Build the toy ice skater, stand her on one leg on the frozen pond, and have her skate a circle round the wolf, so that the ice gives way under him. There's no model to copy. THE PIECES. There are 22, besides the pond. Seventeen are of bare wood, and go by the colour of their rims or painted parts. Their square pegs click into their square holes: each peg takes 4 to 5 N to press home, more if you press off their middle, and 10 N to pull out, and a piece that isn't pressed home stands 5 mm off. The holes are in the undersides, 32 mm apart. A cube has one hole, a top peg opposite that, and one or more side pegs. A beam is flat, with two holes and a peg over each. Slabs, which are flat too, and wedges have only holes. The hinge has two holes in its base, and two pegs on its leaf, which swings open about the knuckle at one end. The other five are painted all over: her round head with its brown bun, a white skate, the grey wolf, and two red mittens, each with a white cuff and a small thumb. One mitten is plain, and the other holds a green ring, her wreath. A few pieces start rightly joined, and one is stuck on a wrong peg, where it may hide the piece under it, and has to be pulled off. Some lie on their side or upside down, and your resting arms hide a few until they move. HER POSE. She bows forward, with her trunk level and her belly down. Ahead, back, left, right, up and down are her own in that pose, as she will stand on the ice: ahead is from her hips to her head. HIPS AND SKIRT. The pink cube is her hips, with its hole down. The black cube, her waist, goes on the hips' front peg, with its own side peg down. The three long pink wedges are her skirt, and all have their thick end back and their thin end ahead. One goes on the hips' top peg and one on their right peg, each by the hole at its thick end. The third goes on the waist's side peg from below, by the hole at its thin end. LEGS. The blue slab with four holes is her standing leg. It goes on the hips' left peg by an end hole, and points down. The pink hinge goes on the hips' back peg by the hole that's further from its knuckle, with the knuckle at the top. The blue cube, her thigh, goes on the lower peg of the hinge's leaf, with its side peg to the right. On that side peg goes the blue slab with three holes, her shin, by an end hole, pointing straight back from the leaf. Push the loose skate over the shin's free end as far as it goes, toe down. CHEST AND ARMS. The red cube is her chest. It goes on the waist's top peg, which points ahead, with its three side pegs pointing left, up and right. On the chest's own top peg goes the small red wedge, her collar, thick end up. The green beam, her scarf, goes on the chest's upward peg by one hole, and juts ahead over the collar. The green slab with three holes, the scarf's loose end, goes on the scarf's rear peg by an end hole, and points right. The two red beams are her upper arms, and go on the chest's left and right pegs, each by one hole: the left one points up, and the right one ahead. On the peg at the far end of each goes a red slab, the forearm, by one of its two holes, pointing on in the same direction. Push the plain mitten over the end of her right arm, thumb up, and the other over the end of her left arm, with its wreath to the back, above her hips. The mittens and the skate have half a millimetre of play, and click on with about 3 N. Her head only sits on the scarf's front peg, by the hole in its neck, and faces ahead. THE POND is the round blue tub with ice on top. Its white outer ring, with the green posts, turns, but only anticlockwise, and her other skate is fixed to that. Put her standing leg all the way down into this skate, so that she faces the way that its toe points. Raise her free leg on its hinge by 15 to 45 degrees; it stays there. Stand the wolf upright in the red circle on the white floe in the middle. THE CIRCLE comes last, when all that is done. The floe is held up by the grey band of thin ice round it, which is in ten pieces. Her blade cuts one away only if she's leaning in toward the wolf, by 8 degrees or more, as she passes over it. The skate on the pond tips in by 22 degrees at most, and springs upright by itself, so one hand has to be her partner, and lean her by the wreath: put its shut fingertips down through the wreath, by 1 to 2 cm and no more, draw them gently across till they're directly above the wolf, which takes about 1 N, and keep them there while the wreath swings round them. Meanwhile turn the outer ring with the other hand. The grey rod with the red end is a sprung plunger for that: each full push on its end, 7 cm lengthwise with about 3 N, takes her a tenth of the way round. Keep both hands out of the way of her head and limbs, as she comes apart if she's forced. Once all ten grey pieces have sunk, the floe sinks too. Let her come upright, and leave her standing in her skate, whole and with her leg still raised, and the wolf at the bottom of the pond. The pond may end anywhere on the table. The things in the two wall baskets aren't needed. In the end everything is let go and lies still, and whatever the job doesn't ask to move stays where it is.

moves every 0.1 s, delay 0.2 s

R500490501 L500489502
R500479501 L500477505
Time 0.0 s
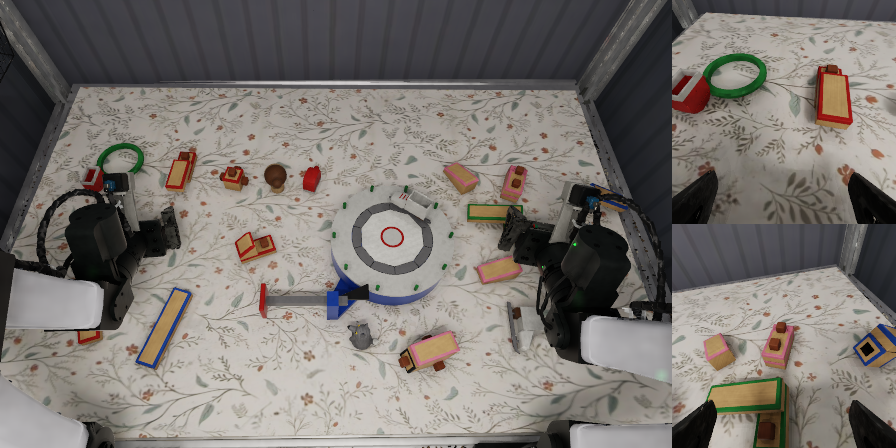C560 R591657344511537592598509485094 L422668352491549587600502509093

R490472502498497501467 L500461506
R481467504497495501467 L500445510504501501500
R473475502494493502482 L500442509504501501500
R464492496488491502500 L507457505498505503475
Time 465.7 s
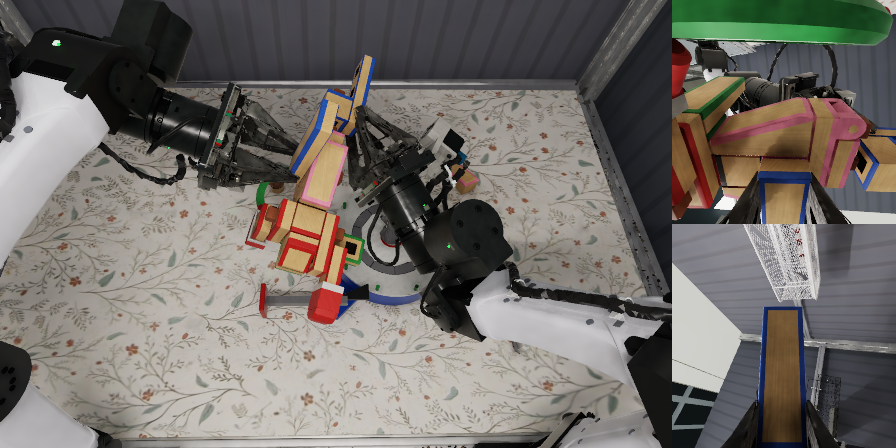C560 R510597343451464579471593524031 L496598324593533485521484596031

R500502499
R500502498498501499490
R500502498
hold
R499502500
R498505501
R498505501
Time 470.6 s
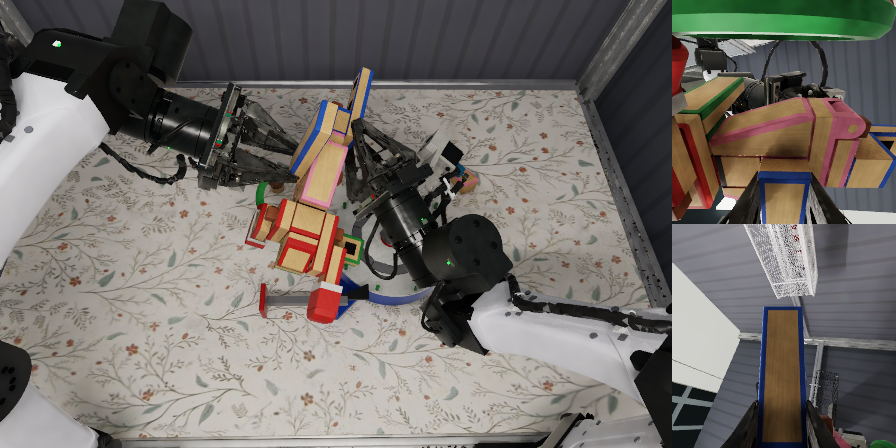C560 R510598339451465580471593523031 L496598324593533485521483596031

R487498488501492499490 L500500510506499500490
R487498488501492499490 L499500510506499500490
R489498490501494499490 L500500508505499500490
R492499492501495500490 L500500506503499500490
R494499494501496500490 L500499504502500500490
R496498496500497500490 L500500502501500500490
R498499499500499500490 L501499500500500500490
R500498500500500501490 L501499499499500500490
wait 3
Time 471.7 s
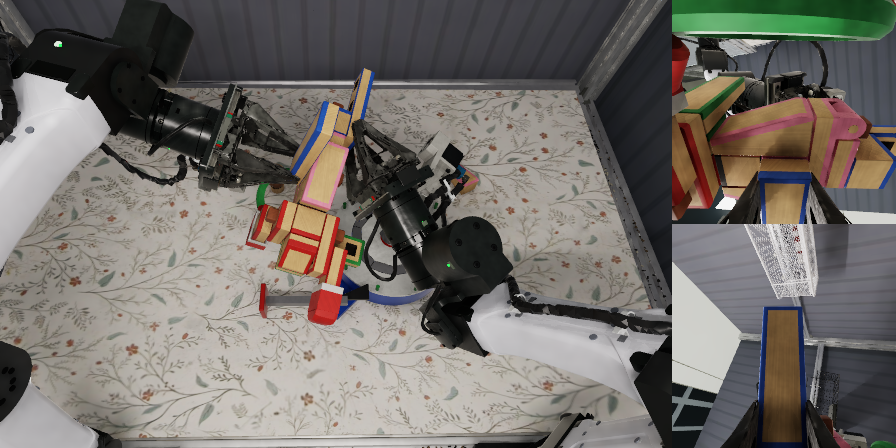C560 R510598339451465580470593523031 L496598323593533485522483596031

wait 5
R499503501498500499490 L500497500502500499490
R499508502497500499490 L500494501504501498490
R499507502497500499517 L500494501504501498490
R499507502497500499517 L500494500504501498490
R499507502497500499515 L500494500504501498490
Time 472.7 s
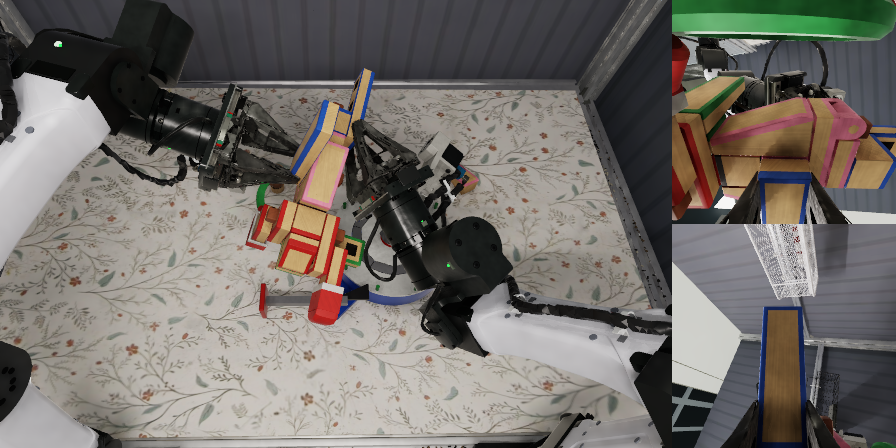C560 R510598339452465580470593523031 L496598323593532485522484596031

R499507503497500498500 L500494500504501498490
R499507503497500498500 L500494500504501498490
R499507503497500498500 L500494500504501498490
R504510495 L501494500504501498490
R508512487 L500494500504501498490
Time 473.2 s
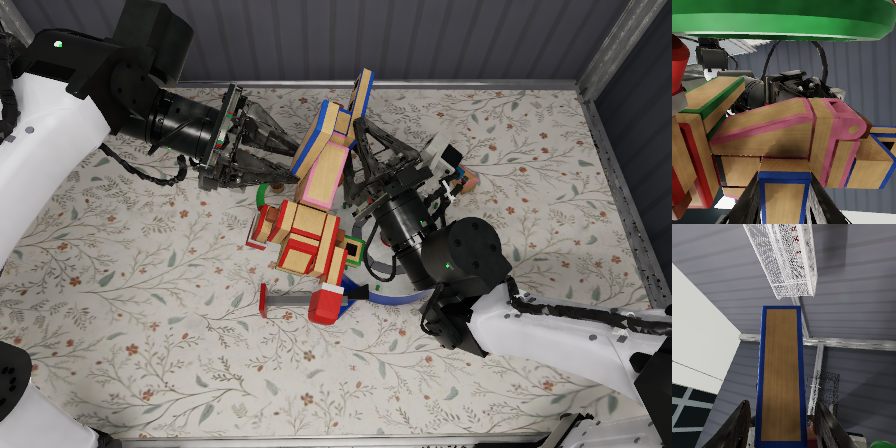C560 R510598339451465580470593523046 L496598323593532485522484596031

R513515480 L500494500504501498490
R514514478 L500495500504501498490
R516512478500501499540 L500495500504501498490
R517510478501501499540 L500495500504501498490
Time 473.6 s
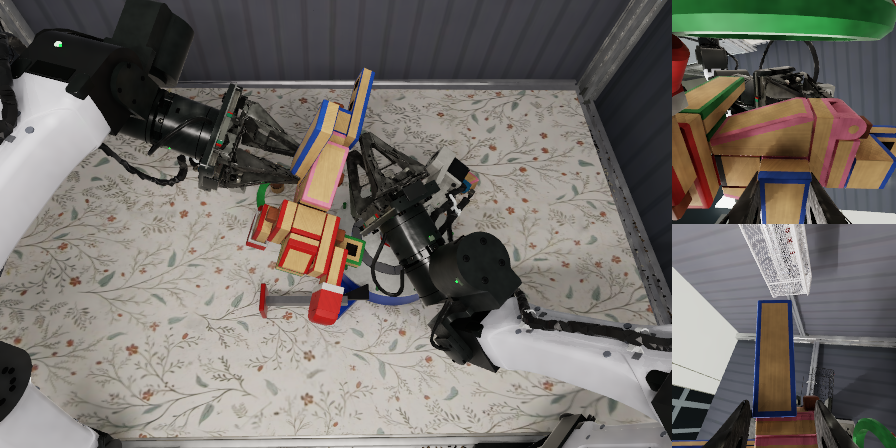C560 R513602333450468581472594520046 L496598323593532484522484596031

R518508480502504492529 L500495500504501498490
R517507483502507485508 L500495500504501499490
R516508487502509478500 L500495500504501499490
R514516491500511472500 L500496500503500499490
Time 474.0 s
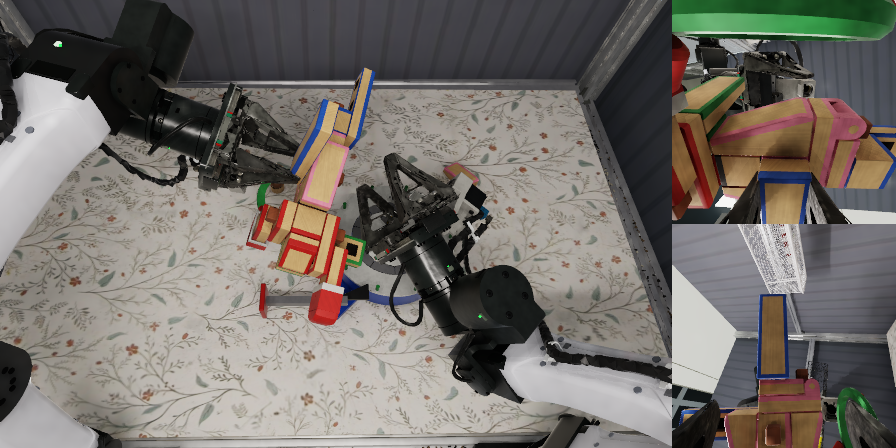C560 R518603325451468581475594522092 L496598323594532484522484596031

R513527495498511467500 L500496491506501498490
R512535496496511465500 L501497483510503497490
R507536499496508471500 L501497483509503497490
R504535500495506475500 L500498482509503497490
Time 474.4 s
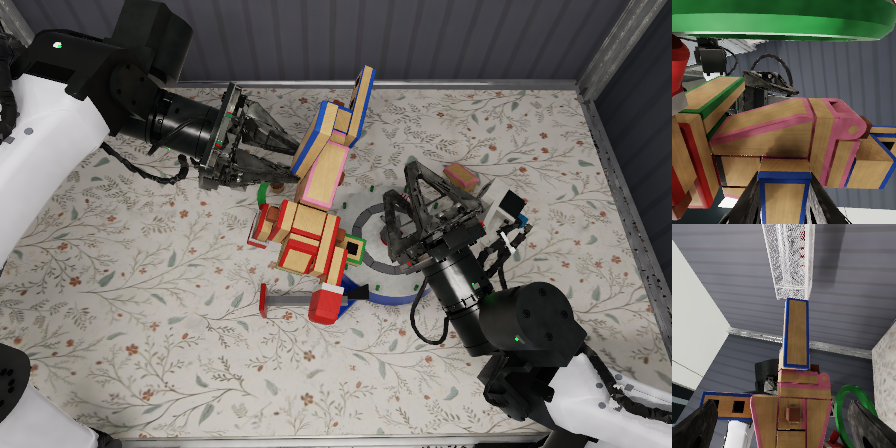C560 R524600321453474584495596527092 L496598322594531485522480596031

R503533502495504479500 L502500484509503497490
R503528500496503482500 L502505484509503497490
R504522499497503485500 L502504486509503498490
R503520500498503486500 L502502489509502498490
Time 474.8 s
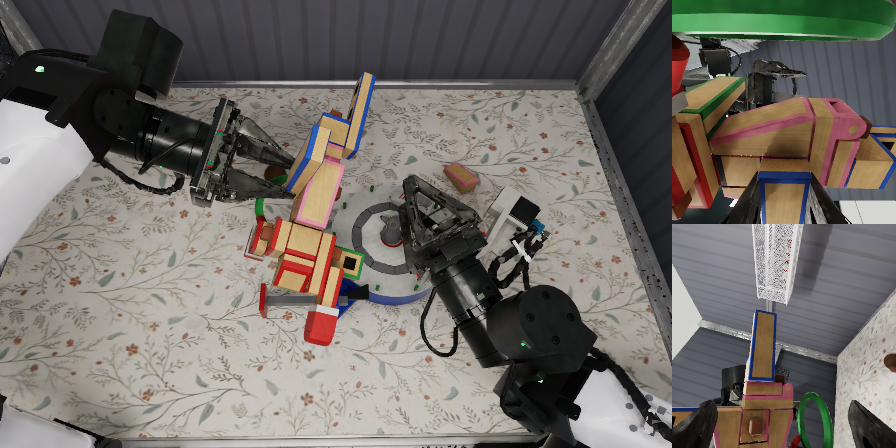C560 R526605320453483587512596525092 L495597316594530485523474594031

R502520500498502487500 L501501491508502498490
R502519500498502488500 L501503491507502498490
R502518500497502489500 L502503492507502498490
R502517500498502490500 L502503492507502498490
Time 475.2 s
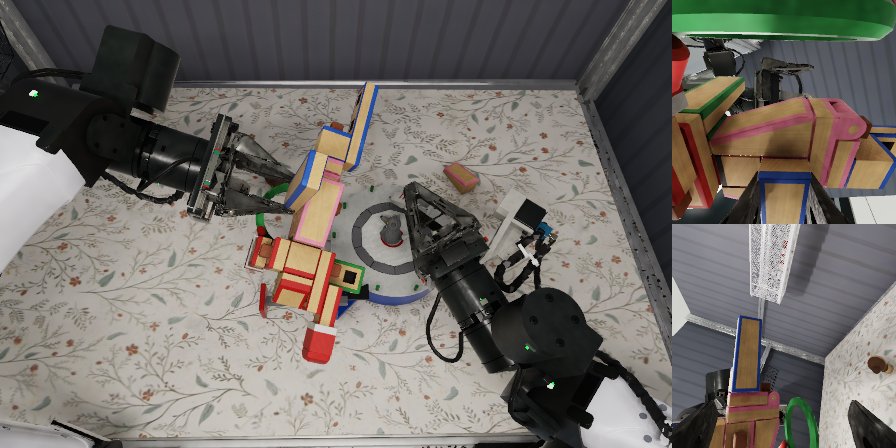C560 R527606319454487588520595525092 L495597313595529485524468592031

R501516501498501492500 L502502495506502499490
R501514501498501493500 L502501498505501499490
R500514501498501494500 L502502500504501499490
R500513502498501494500 L502502500503501499490
